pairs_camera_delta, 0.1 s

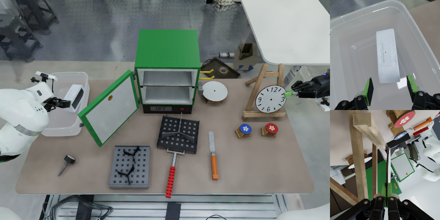R 515 -66 886, -93 30 20, -3 49 -87, 4. L -465 -39 952, 13 -7 99, 97 20 -12, 65. Camera 867, -1 -56 -83

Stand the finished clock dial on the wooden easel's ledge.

R: position x=+2 y=+0 z=+6 rotation rx=+2.0 ry=-0.3 rz=-0.5 grip=-4 | L: position x=+0 y=+0 z=+0 grip=+1
